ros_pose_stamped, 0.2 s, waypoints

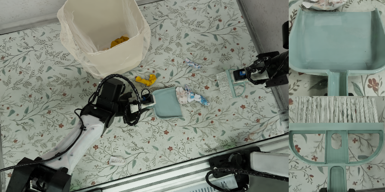R 277 -398 147, 5 4 -100, 100 -7 4, 18. L 284 -19 34, -5 -74 -67, -100 3 4, 16. Camera 180 12 741, 20 -6 -98, -24 -97 1
right_pose: {position: {x: 0.2775, y: -0.3984, z: 0.1470}, orientation: {x: 0.730, y: 0.683, z: 0.030, w: 0.002}}
right_gripper: {position: 0.0182}
left_pose: {position: {x: 0.2835, y: -0.0194, z: 0.0342}, orientation: {x: 0.641, y: -0.652, z: 0.269, w: 0.303}}
left_gripper: {position: 0.0164}

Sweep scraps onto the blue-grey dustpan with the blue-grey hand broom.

right_pose: {position: {x: 0.2763, y: -0.4032, z: 0.1120}, orientation: {x: 0.719, y: 0.695, z: 0.016, w: -0.011}}
right_gripper: {position: 0.0000}
left_pose: {position: {x: 0.2922, y: -0.0258, z: 0.0382}, orientation: {x: 0.638, y: -0.659, z: 0.276, w: 0.289}}
left_gripper: {position: 0.0000}
